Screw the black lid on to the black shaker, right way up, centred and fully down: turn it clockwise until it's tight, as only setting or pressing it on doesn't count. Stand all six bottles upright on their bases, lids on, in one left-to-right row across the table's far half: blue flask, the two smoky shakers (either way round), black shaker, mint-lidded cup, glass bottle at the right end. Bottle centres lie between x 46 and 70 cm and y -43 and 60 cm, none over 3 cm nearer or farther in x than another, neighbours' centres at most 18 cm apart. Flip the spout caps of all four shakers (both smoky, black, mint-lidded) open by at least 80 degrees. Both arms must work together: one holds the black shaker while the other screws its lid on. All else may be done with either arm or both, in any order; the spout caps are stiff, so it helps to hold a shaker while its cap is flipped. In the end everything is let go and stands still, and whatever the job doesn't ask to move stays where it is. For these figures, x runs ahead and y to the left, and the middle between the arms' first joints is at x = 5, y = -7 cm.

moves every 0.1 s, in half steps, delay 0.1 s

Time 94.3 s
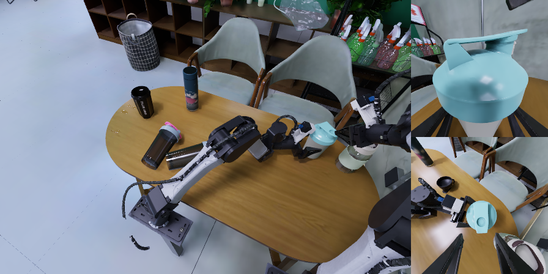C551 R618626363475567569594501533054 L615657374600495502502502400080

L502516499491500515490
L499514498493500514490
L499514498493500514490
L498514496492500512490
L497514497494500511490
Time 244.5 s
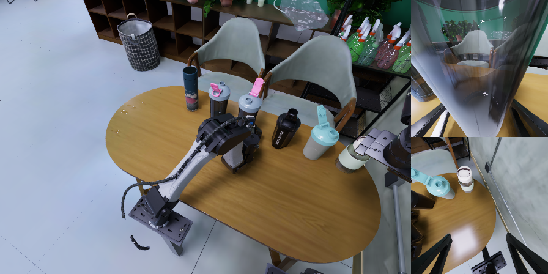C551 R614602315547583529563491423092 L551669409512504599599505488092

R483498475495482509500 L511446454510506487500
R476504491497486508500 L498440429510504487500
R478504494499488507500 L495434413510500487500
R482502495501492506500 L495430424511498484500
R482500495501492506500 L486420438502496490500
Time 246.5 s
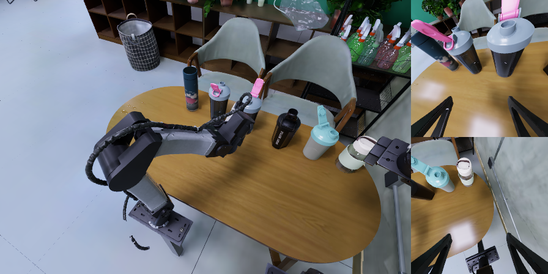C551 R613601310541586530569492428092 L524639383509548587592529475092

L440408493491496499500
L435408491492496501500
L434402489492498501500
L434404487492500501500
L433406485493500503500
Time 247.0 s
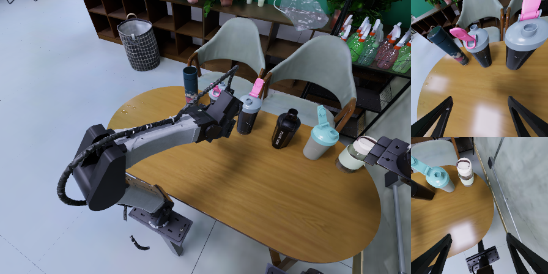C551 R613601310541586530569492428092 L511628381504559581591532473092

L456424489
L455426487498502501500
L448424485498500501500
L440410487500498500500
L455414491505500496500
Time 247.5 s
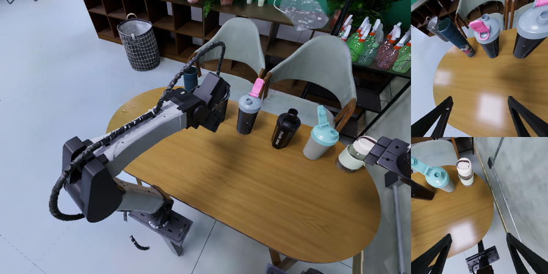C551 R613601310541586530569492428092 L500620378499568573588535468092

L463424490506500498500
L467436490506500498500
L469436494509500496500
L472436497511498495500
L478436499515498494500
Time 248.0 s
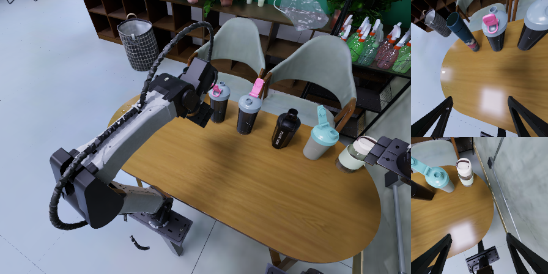C551 R613601310542586530569492428092 L492613375497573568586536465092

L484436503516498491500
L485440505516498491500
L485440506518498490500
L488440507518498492500
L488440507520498491500
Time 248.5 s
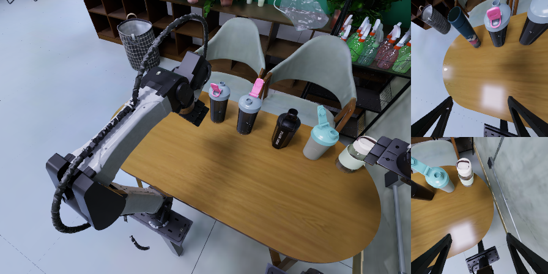C551 R613601310542586530569492428092 L488611373496576565585536463092

L491442510520496491500
L494446511522496490500
L499446513521496489500
L500448515523496488500
L501448517523496488500
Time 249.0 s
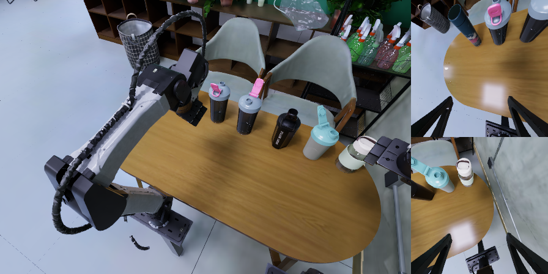C551 R613601310542586530569492428092 L487610372496577563585537462092

L501450517524496490500
L501452517524496490500
L502462514518496492500
L501478513513496494500
L500492511506496498500
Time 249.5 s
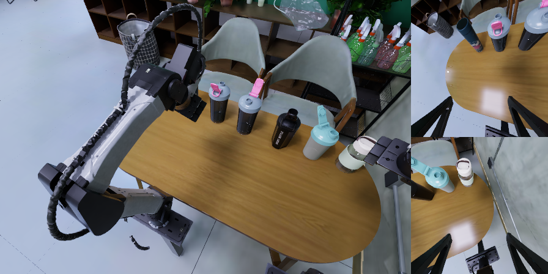C551 R613601310542586530569492428092 L487605373498572569586536465092

L501500506
L499504503
L498506501
L500506500
L500506500
L500506500
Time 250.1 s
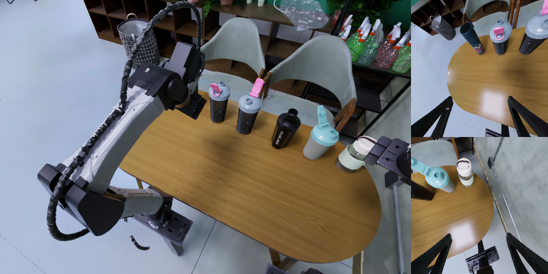C551 R613601310542586530569492428092 L487603374498570572587536467092

L500506500
L500504500
hold
hold
hold
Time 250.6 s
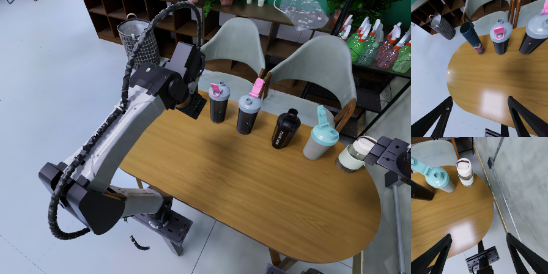C551 R613601310542586530569492428092 L487603374498570571587536467092

hold
hold
hold
hold
hold
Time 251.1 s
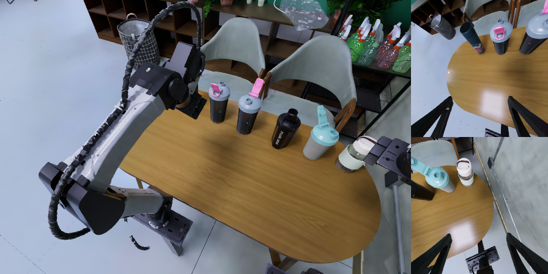C551 R613601310542586530569492428092 L487603374498570571588536467092

hold
hold
hold
hold
hold
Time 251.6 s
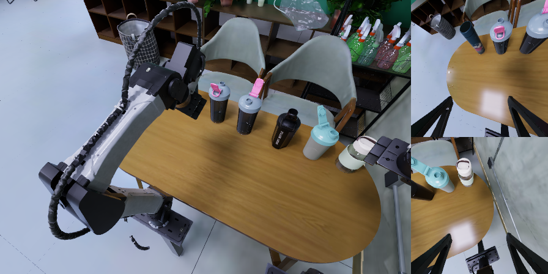C551 R613601310542586530569492428092 L487603374498570571587536467092

done
